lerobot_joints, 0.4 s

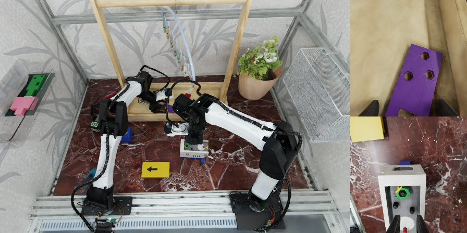R joints 47 99 87 -73 -3 -36, 221 -52 149, 1 10 -100, 99 -11 0, 17. L joints -14 149 128 -59 42 74, 489 66 32, -4 -69 -73, -100 5 0, 65. Camera -145 2 867, 56 1 -83, -2 -100 -3
{"right_j1.pos": 47.4, "right_j2.pos": 98.9, "right_j3.pos": 86.8, "right_j4.pos": -73.4, "right_j5.pos": -3.4, "right_j6.pos": -36.2, "right_grip.pos": 19, "left_j1.pos": -13.6, "left_j2.pos": 148.6, "left_j3.pos": 128.1, "left_j4.pos": -58.6, "left_j5.pos": 42.4, "left_j6.pos": 74.2, "left_grip.pos": 71}

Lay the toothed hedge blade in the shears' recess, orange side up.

{"right_j1.pos": 48.6, "right_j2.pos": 99.0, "right_j3.pos": 88.5, "right_j4.pos": -72.4, "right_j5.pos": -5.1, "right_j6.pos": -35.1, "right_grip.pos": 17, "left_j1.pos": -13.6, "left_j2.pos": 148.7, "left_j3.pos": 128.1, "left_j4.pos": -58.5, "left_j5.pos": 42.1, "left_j6.pos": 74.1, "left_grip.pos": 71}
